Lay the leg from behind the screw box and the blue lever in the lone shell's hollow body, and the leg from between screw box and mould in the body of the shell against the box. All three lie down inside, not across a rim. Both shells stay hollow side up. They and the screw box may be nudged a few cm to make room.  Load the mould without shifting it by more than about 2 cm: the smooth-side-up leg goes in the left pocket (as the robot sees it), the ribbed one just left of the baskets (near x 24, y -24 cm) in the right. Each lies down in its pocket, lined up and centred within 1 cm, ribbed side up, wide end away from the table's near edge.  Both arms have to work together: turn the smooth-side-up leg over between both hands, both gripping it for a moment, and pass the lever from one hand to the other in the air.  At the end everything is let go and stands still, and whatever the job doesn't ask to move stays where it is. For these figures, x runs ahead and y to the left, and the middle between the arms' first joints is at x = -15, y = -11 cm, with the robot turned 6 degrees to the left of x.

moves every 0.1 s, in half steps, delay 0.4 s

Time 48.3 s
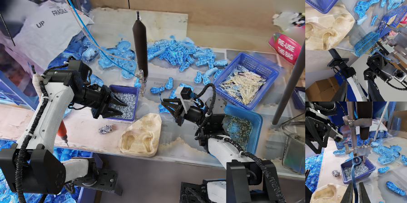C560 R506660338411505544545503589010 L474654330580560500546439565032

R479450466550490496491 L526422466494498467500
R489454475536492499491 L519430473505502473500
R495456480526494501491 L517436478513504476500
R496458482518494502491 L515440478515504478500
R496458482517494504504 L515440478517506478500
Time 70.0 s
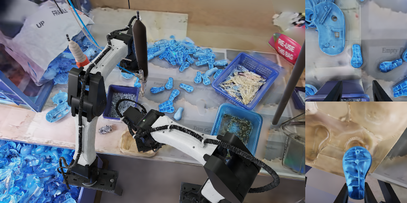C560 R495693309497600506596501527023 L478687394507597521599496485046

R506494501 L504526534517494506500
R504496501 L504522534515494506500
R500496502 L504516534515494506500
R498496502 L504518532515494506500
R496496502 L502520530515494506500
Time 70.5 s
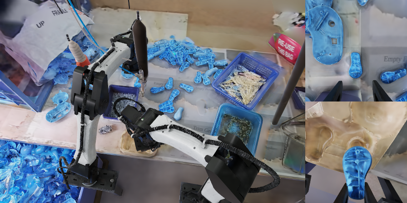C560 R494690309498600507597500526023 L480692398508597525599496487046

R496496502 L502520528515496506500
R498496502 L504512528513496506500
L503506526513496506500
L501502526513496506500
L501500526513496506500
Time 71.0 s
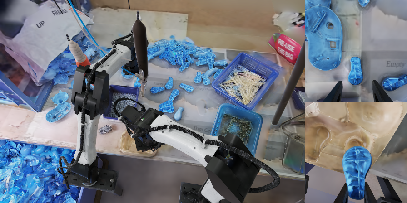C560 R495690309500600507597499525023 L480696399508596527599496487046

L501500524511496507500
L501500522511496507500
L500500518509496507500
L502496516509496505500
L500494512506498503500
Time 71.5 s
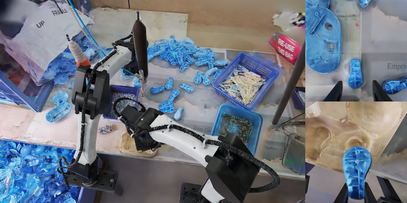C560 R495690309499600508597499525023 L480697400508596528599496487046

L499494508
L501494506
L500496502
L502496502
L502496502
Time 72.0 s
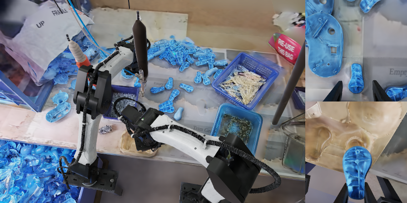C560 R495690309499600508597499525023 L480698402504595532599500489046

L502496502
L500496502
hold
hold
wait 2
R498512500498498500490 L499512496
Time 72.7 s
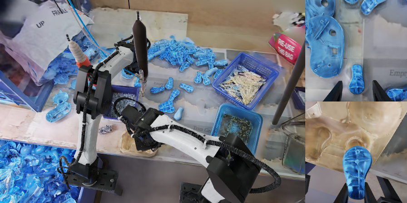C560 R495690309499600508597499525023 L480697403504594533599500489046

R496522501496496501490 L499524496
R496534501496494499490 L501542494
R496546499492494497490 L498556488
R499552496490494497490 L498564482496498501500
R501550494489496495490 L498554486
R503544496492498497490 L501544490
R503540496492500497490 L501536494
R505540493492500497490 L501536492
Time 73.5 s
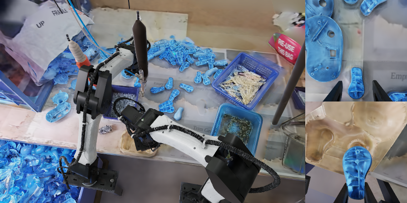C560 R494691310498600509596500528023 L480700403504594534599500489046

R505540493491500495490 L500538488
R505538493491502495490 L498538486
R505538495491502495490 L498538484
R507538493491502495490 L498536486
R509536493491502495490 L498532486
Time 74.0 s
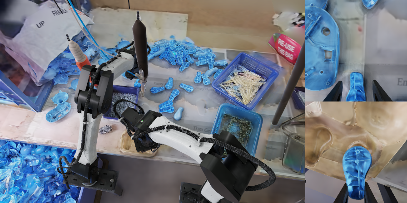C560 R494695310498600508595500530023 L480706403504594534599499490046

R509532493491502495490 L498526486
R509530493491502495490 L498522484
R509528493491502495490 L498522484
R509528491491502495514 L498522482494500501467
R507522491491502495513 L498522482494500501467
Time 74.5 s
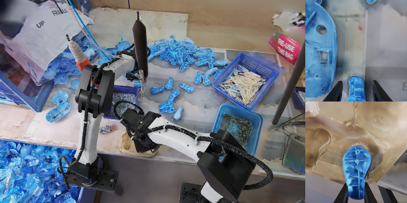C560 R493697310497600509595500531023 L480709403504594535599499490046

R503512496494500499509 L498518484494500501482
R502506498 L498516486494500501490
R502506498 L498516486496500501490
R502506498 L498516486494500501490
R502506498 L498516486
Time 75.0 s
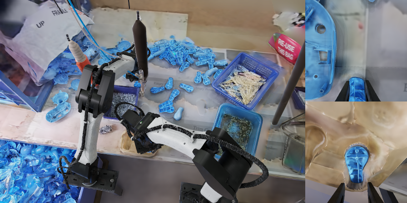C560 R494700310499600506595499530035 L480709403504594534599499490024

R502506498 L498516486
R502506498 L498516486
R502506498 L498516486
R502506498 L498516486
R502506498 L498514486
R502506498 L498514486
R502506498 L498514486
R502506498 L498516486
R502506498 L498514486
R502506498 L498514486
R502506498 L498514486
R502506498 L498514486
R502500498 L498508486
R502492498 L498502486
R502476498 L498482486494502501490
R502458498 L498460486494502501490
R511446507500506498500 L498432486492502501490
R516436516502510500500 L501400490492502501490
R520444516502510500500 L501396494
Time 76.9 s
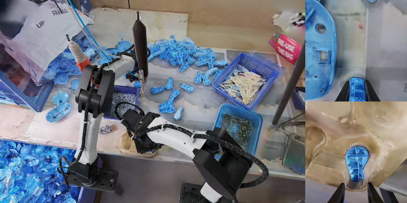C560 R494700310498600506595500530035 L480709403504594535600499490024

R531450522504516499500 L504382498
R538454531506520499500 L499378490496504499490
R541456535508520501500 L499376490496504499490
R548456546510526501500 L496370482496504499490
R555456553514530500500 L488380467492506499490
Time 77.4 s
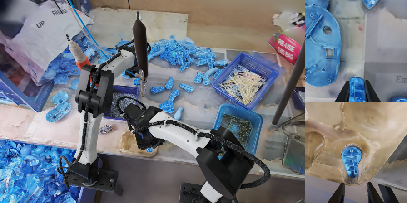C560 R496695312500600504597499526035 L480703403503595532600500490024

R544460545514524498500 L483406462490506501490
R549460550514526498500 L472420441492508499490
R552458556516530498500 L462426424494510499490
R547460550516526498500 L467428430496510499490
R547460550516526496500 L465420432501512496490
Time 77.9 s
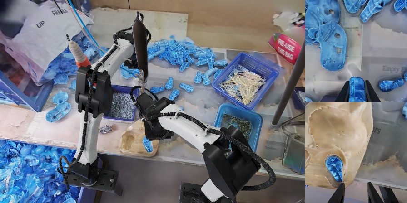C560 R505693319500600505599499510035 L480687403503595530600500490024

R545462551516526496500 L459430431505512495490
R545460555516528498500 L456444427503512496490
R548468556516530496500 L456440437507512493490
R544476557514528496500 L459438447511512491490
R539482553514524496500 L461442449511512491490
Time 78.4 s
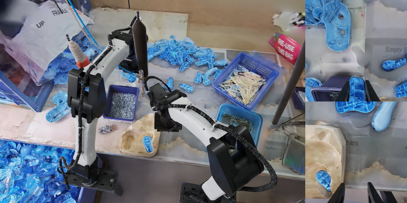C560 R513692327502600508600498496035 L476684391501598522599502487024

R534492558511522494500 L464446442513512490490
R528500559511520494500 L466450438515512490490
R524502563514520496500 L467454436515512492490
R524504563514520496500 L469454435519510491490
R523502566516520496500 L474456437521510489490
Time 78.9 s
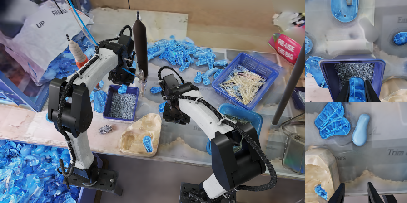C560 R522690335504599511598499480035 L467682375501598517599502483024

R521504568516518496500 L473462431519510489490
R515496554514514496500 L482460458519508491490
R515496553514514496500 L482464458519508491490
R515494553514514496500 L479468450519508491490
R517498556514516496500 L473474431517510492490
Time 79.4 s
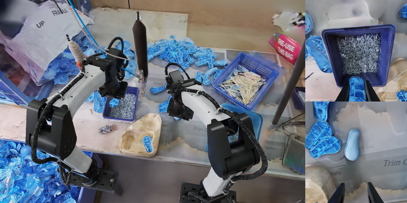C560 R527695343506599511595498470035 L460681358503598519598502480024

R514496549514514496500 L482466452517508492490
R512492543511512494500 L471470459515508492490
R509490539511510494500 L456480457513508492490
R509488537511510494500 L452486454509508495490
R510488531511508494500 L444484471509510495490
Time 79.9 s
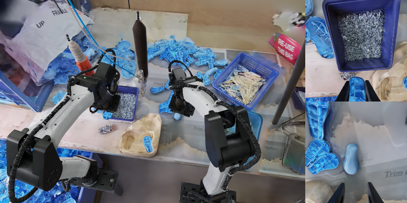C560 R529698349507599513593498465035 L455681345505597525597501477024

R510484527510508497500 L436486486507514495490
R507484525510508497500 L426494489504512498490
R507484523509506495500 L429494493504516498490
R503484522509506495500 L432492501506520497490
R503484522509506495500 L428494505506520497490
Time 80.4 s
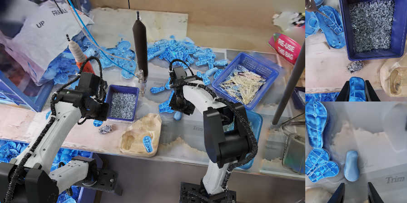C560 R530699351507599514593498462035 L445681339506595529598500479024

R502486518508504497500 L453492508506520497490
R502492512506504497500 L454490518510524499490
R501496504 L445488529514524500490
L430486537514522502490
L428486554521528509490
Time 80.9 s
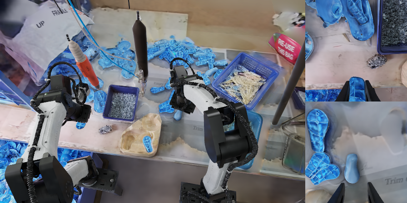C560 R531698353509598516592499460035 L427684337506597525598499482024

L430482570528536516490
L440480568528536516490
L439482574531538520490
L438480579531540522490
L440480578531538522490
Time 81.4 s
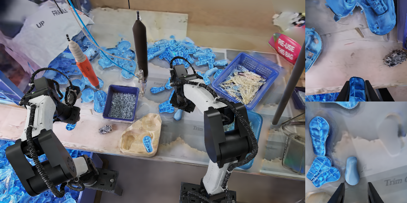C560 R532698354510598518591498459035 L416690339508597522597498475024

L445476574531534520490
L450472567529530518490
L455468560526526515490
L461466556524522513490
L466464549524520511490
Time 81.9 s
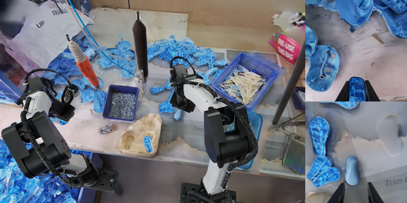C560 R532698354510598518591498459035 L407696347504596527590508457024

L471464544521516509490
L471464542521516509490
L471464542519514510490
L471464542519514508490
L473462540519512508490
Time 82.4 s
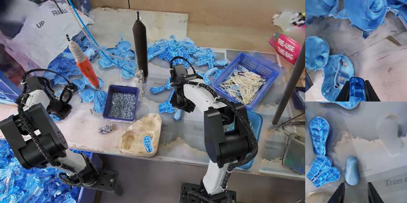C560 R532698354510598518591498459035 L401698352502595532584516448024

L476460535519510506490
L480460531519508506490
L484460528517508504490
L485460526517506504490
L485462526514506502490
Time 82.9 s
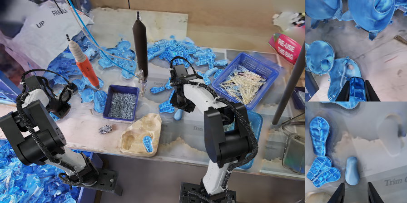C560 R532698354510598518591498459035 L399699354501594534581519445024

L485462524514506502490
L489464522512506502490
L496476513508504501490
L501486506
L500490502
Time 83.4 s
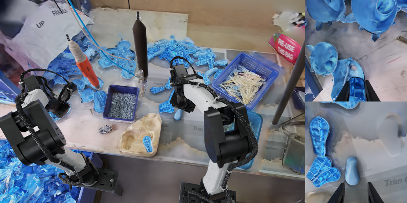C560 R532698354510598518591498459035 L398698356500593536580522444024

L500492500
L500492498
L500494498
L499496496
L499498496
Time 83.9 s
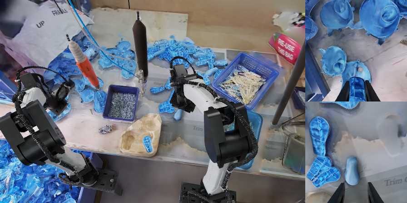C560 R532698354510598518591498459035 L397695359501592540579524443024

hold
hold
L502502498
L502502498
hold
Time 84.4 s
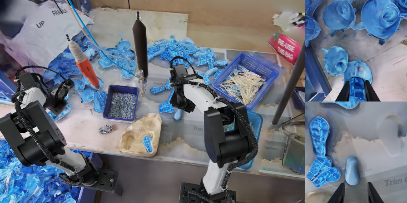C560 R532698354510598518591498459035 L397694359500591541578525443024

R499506504500494500507 L500504498498504498490
R497514508500490500507 L498506498498508496490
R494530517500482500500 L494514497495516493490
R493548521498476500500 L492528497491522489490
R492562515496480501500 L496550497488522487490
R493564505496484501500 L503564494488518487490
R496558499498490502500 L509562491491514489490
R498554488496494501500 L505554495493510493490
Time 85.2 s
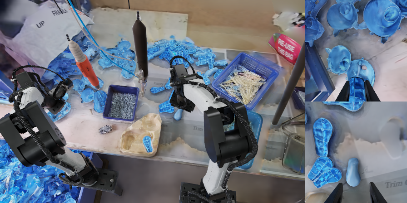C560 R531698356509598519593498463041 L395693359501591542577526441024

R500550484494496501500 L505550495495506493490
R500546482494496501500 L505550495495504495490
R499544480494496501500 L504548498497504494490
R499542478494496499500 L504548498498504496490
R499540478492498499500 L505552495497502494490
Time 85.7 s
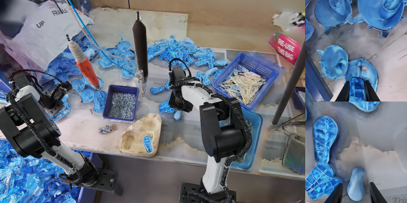C560 R530705358508597521595499469041 L393699359508592538573521435024

R499540478492498499500 L507552493495502495490
R501538478492498499500 L507550493495502495490
R501536478492498499500 L509544493495502495490
R501532480492498499500 L509540491495502495490
R501530480492498499500 L509538491495502495490
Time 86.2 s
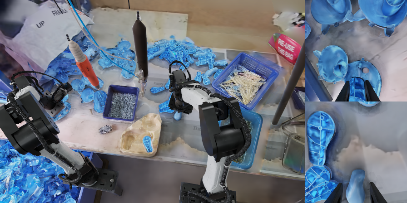C560 R530707358507597522595500470041 L392701359508592538572521434024

R501530480492498499473 L511540491495502495514
R502526482492498499473 L511540491495502495510
R498516488496498501485 L511532491495502495507
R499512492496498501492 L505516495
R501512492496500501492 L500504502
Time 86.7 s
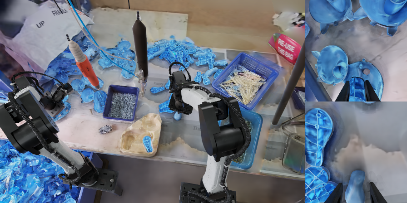C560 R530709357507597521595499470035 L392703360508592538572521434025

R501512492496500499492
R501512492
R501512492
R501512492
R501510492
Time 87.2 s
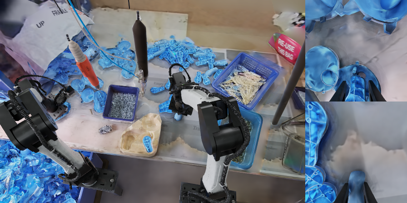C560 R530710356507598520595499470023 L393707359510593536572518433034

R501510492
R501512492
R501512492
R501510492
R501512492
R501512492
R501510492
R501510492
R501510492
R501504492 L504488498
R501498492 L506476497501500504500
R501478492 L512444496503500508500
R501458492 L518414496506498511500
R499428496500498502490 L539388493507492505500
R498398496 L558380493508484497500
R489378507514492512490 L589394488505472477510
R482364516525488521490 L609406484503460459510
R476376517539480533490 L624414480503454443506
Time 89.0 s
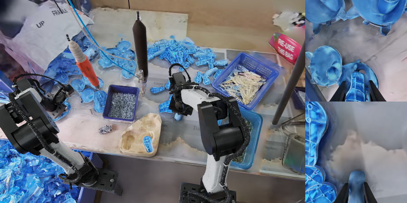C560 R530710355508598519595498470023 L394701358509592539572521434034

R470394516544472541490 L636420472499450434500
R471410512550468544490 L640428460494450426500
R467410522560464545490 L645436449488450421500
R461396525570460543490 L639440439481452420500
R459382529578458540490 L637440436477456418500
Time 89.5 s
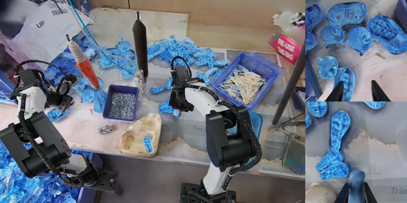C560 R527697355497597525597509478023 L410684357516588546583513446043

R461372527583456536490 L630444431471458419500
R462368521587454533490 L626446427465460420500
R461366513586454529490 L618448432458466423500
R461364509588452525490 L611448437454470425500
R455364508589450521490 L600448445446472428500
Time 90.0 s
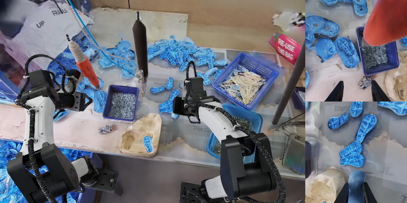C560 R523691351467584544594535503023 L434672350539578549592473470043

R452366504591448518490 L594446449441476431500
R449368497593448516490 L589438452437478436500
R450366490593448514490 L583430455438480440500
R453366480596450512490 L577426456434482444500
R456366471598450509490 L575428454431486447500
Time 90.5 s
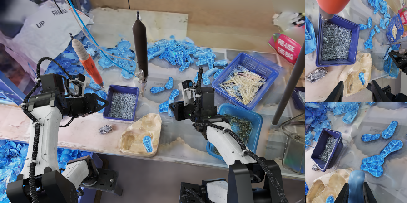C560 R517680348442557558582541541023 L454664340562567540574433498043

R460372457598452507490 L570430451427488451500
R463374446598452505490 L568428447425490453500
R465380436599452503490 L563428443422490458500
R468388425599452503490 L559426442418492460500
R471400419597454501490 L553428443421494466500
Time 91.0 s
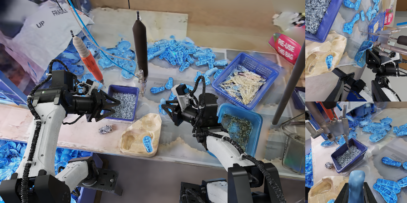C560 R508671344422529555562523575023 L468655333580555524547418534043

R473406413595456500490 L547430445423496470500
R466408422587462499490 L536442453436498476500
R456410429579468500490 L527450462449498480500
R457420449561478500490 L518464471466500488500
R465432466545488502490 L513470476479500493500
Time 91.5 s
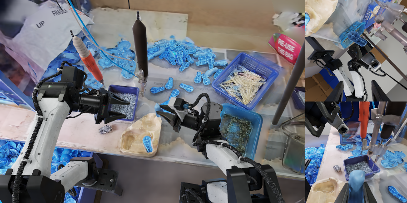C560 R503662333408506540539487591023 L479645325590542506527433569043

R482444484531496502490 L508474481487502494500
R493450495525500503490 L506476483493502495500
R500452502521502503490 L506478485496502497500
R500454502517504504490 L506478485
R501452504517504504490 L504482487
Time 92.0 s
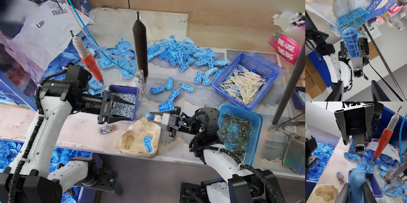C560 R495655323403498522521459589022 L482641322594535499521448583043

R501454504515504506490 L502488488
R501458504513502504490 L501492490
R499472506508502503490 L501494494
R501482504 L502496498
R500492502
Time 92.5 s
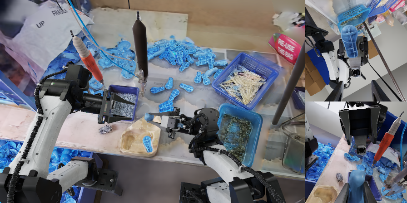C560 R495653322402497522521455587022 L483639321594534497521450584043

hold
hold
hold
L501504504498500500500
L503506508494502501500
